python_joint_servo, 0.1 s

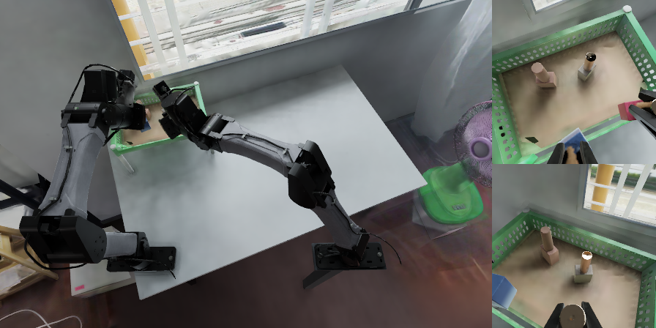R joints 59 129 121 -21 18 6, 375 215 239, 69 55 -47, 64 -77 4, 15. L joints -1 76 79 -54 6 5, 348 294 262, 61 -10 -79, -14 -99 1, 14. Camera -175 -8 937, 47 0 -88, -2 -100 -1
right.servo_j([1.033, 2.245, 2.110, -0.359, 0.320, 0.110])
right.gripper.move(0.015)
left.servo_j([-0.010, 1.322, 1.374, -0.949, 0.099, 0.090])
left.gripper.move(0.014)

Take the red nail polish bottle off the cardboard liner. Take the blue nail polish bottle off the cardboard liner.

right.servo_j([1.045, 2.182, 2.101, -0.327, 0.361, 0.133])
right.gripper.move(0.000)
left.servo_j([-0.017, 1.293, 1.395, -0.979, 0.098, 0.088])
left.gripper.move(0.000)
